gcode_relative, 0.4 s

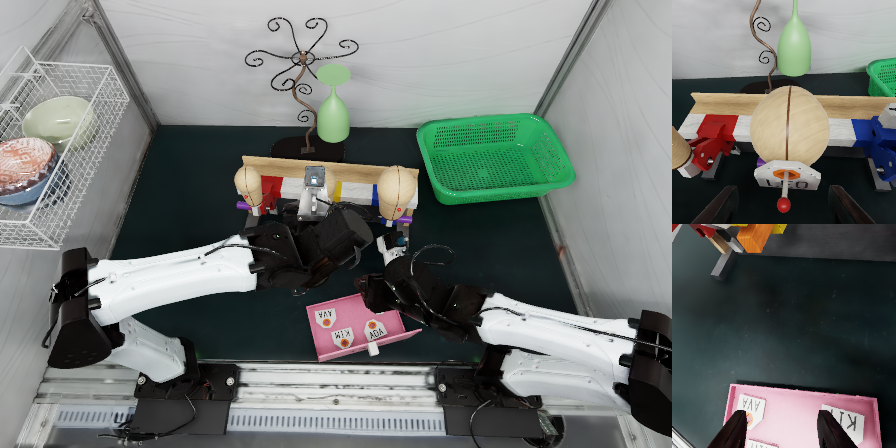R 185 -64 121, 56 52 -65, 33 -86 -39, 48. L 264 44 273, 91 1 -42, 0 -100 -3, 61. Camera -153 -1 861, 54 1 -84, 2 -100 0

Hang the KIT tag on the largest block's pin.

T1 G91 G1 X-10.0 Y-16.5 Z-28.3 A-17.5 B11.3 C1.1 S48.1
T2 G91 G1 X-38.3 Y40.2 Z-7.3 A-8.4 B11.1 C-8.7 S62.0
